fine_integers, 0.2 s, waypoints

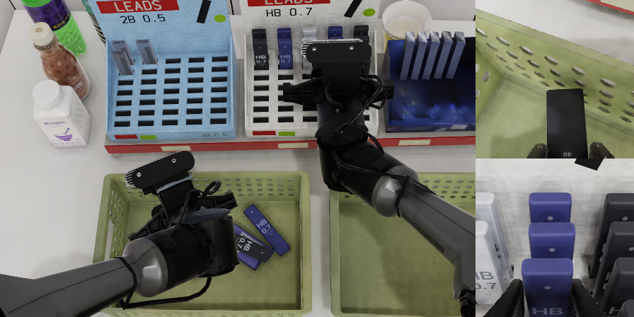R 526 -11 122, 88 6 -46, 7 -100 0, 19. L 311 203 68, 45 40 -80, 52 -84 -12, 19. Camera -3 -3 879, 44 14 -89, 10 -99 -10
52552,-1062,12217,-26519,-931,-16100,1932,31124,20257,6758,-26480,-6954,-8192,1918

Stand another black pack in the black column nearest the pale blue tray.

52548,-1060,12212,-26523,-923,-16095,803,30800,18816,7628,-27513,-4275,-9482,1248
